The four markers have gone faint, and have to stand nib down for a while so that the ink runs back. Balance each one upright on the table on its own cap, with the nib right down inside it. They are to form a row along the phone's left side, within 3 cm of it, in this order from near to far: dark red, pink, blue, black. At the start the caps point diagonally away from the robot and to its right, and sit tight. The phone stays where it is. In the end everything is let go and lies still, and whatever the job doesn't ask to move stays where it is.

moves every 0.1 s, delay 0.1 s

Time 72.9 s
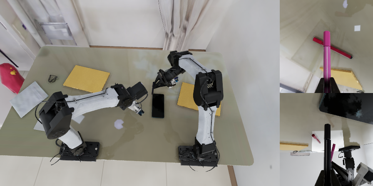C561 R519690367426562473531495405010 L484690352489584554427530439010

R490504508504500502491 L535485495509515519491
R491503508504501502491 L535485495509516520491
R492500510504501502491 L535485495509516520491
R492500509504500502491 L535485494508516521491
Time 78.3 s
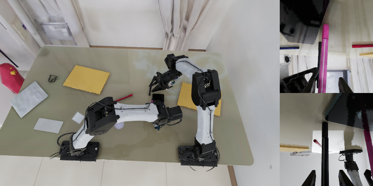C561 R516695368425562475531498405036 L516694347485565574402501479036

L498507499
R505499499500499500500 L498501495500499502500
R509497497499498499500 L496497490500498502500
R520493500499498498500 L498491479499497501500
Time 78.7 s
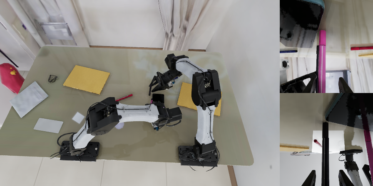C561 R517695368425562475531499405036 L515697346483565574402498478036

R528489503498498498500 L503485468499497499500
R534489512502498493500 L505484466497495492500
R537491515504499488500 L501487469494492487500
R528498514506498482500 L490495484491488483500
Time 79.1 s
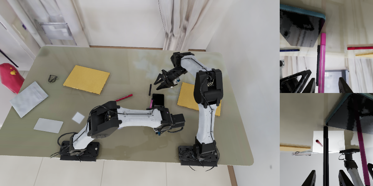C561 R525693372426563476530499405036 L517694339484566573403501477036

R521504512507499477500 L485496495489485479500
R514508510508498474495 L480494502488483476494
R510509509508499473495 L483490507488482473494
R509506512509499473500 L486491507488483472500
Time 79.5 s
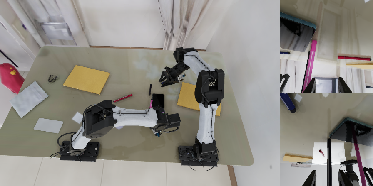C561 R531695376442579480531499405032 L509697338483575564409513461031

R510503516511500473500 L488493505488484472500
R512502518512500473500 L489495504488484473500
R513503517511501472500 L490495504488484472500
R513503517511501472500 L491494505488484472500
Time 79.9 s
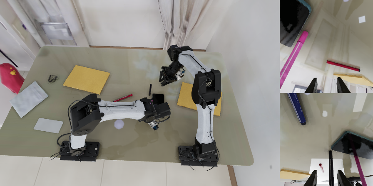C561 R532697378459590486533500406032 L502698341488583555419524447031

R513504518511501472500 L491493505489484472500
R514505517511501472500 L493492505489484472500
R514504516511501472500 L494493505489485472500
R514503517512501472500 L494493505489485472500
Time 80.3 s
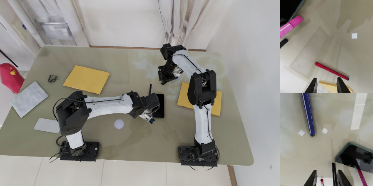C561 R534700382484599494536500407032 L492700344497590543437532429031

R514501518512501472500 L494493505489485472500
R514500518513501472500 L495492506490485471500
R515499518513502472500 L496491506490486471500
R515498517513502472500 L497491507490486471500
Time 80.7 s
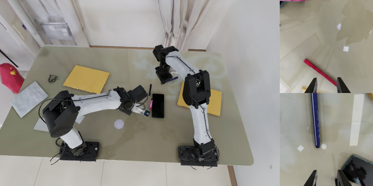C561 R535702385504600502537500407032 L485702346506593536455534417031

R515496518513501472500 L497490508490486471500
R514496517513501472500 L498489508491486471500
R514495516513501472500 L498489508491487471500
R512495514512500474500 L498488508492487471500
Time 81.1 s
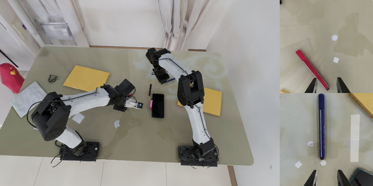C561 R537705388526596510538500408032 L478704348518594528478532408031

R510493513511500477500 L498487509492487471500
R508492510509500482500 L498487510492487471500
R505491509508500487500 L498486511493487471500
R505490506506500491500 L498485511493487471500
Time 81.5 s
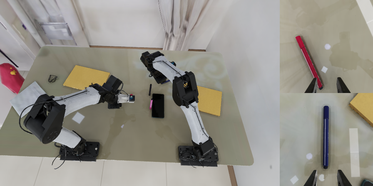C561 R538707391541590516540499408032 L471706351531592523501524403031

R505489505505500493500 L498485511494488471500
R504489505505501494500 L498484512495488472500
R503490504505501494500 L498483511496489474500
R503490504505501494500 L503482510498493477500
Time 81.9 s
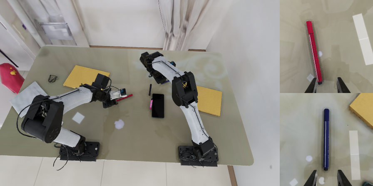C561 R538707391543588518539499408032 L463708354546586522525511404031

R503492503504500495500 L504482509500495481500
R502495502502500496500 L505483508501496483500
R502498501 L504486506501497486500
R502499501 L503487506501497487500
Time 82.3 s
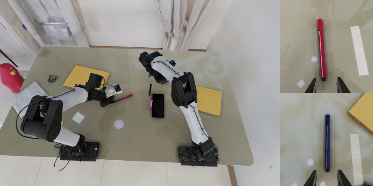C561 R539705392547586521539501408032 L461708356553582523534505406031

L505487506501498489500
L504488506501499490500
L503489505501499491500
L502490505502499492500
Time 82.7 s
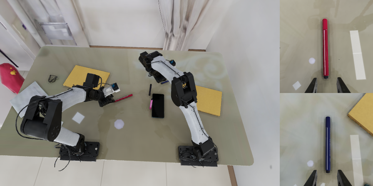C561 R539705392548585521539501408032 L460708356555580524538502407031

L504490504502500493500
L507490503502501493500
L508490502502502493500
L508490502502502494500
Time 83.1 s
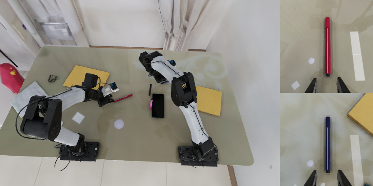C561 R539705392548585521539501408032 L459708357555580525539501408031

L508490503502502494500
L507490503502502494500
L506490503502501494500
L505492503502501496500
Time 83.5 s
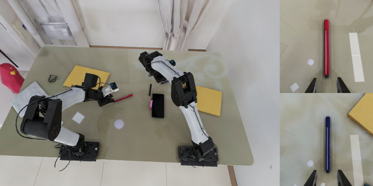C561 R539705392548585521539501408032 L460707357558578524538500408031

L503494503502500498500
L502495502
L501496502
L501496501
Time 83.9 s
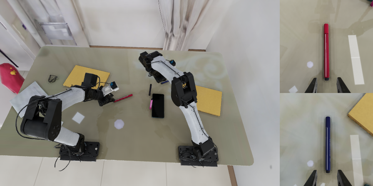C561 R539705392548585521539501408032 L460706357560576525538500408031

L500497501
L500497501
L499498501
hold
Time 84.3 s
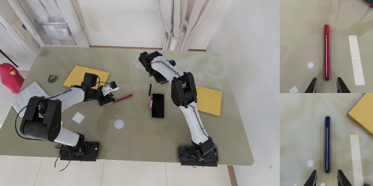C561 R539705392548585521539500408032 L461705357560576526539500408031

hold
hold
R503509505501500501500 L506507508502499500500
R505518509503499502500 L511514514503498499500
R504517509503499502500 L511515513503498500500
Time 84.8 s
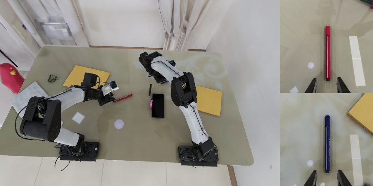C561 R539707392548585520539500408032 L461705359560575527539502408031

R506515511503499502500 L512522509
R506508515505500502500 L511523505
R507509512503499501500 L511525503
R507509509 L508525501498498501500
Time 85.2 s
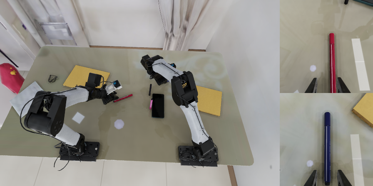C561 R542713393547586520539501408032 L466709362561574529539504408031

R507508508 L506522500498499502500
R506507506 L505519499498499502500
R505506506501499500500 L505518498497500502500
R505504506 L504518497497500502500
